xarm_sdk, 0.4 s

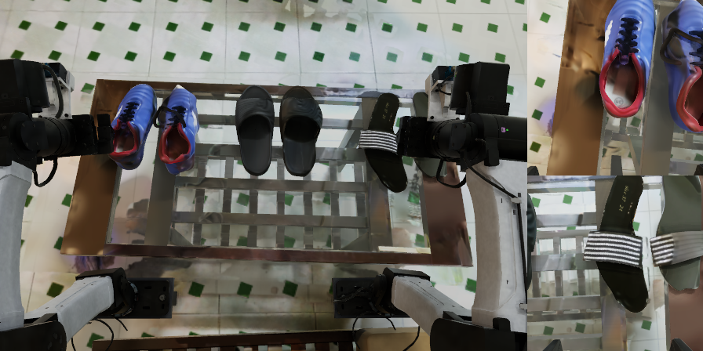R 279 -306 226, 42 -3 -91, -7 -100 -1, 68. L 281 309 227, 43 4 -90, 9 -100 0, 94. Camera -7 -10 850, 32 -1 -95, 0 -100 1
right.set_servo_cartesian([278.8, -306.1, 226.4, -179.7, -25.0, -4.4])
right.set_gripper_position(610)
left.set_servo_cartesian([280.7, 309.0, 226.8, -179.8, -25.9, 4.9])
left.set_gripper_position(844)

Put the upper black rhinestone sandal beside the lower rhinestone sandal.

right.set_servo_cartesian([282.4, -307.2, 226.4, -180.1, -25.9, -4.6])
right.set_gripper_position(614)
left.set_gripper_position(850)
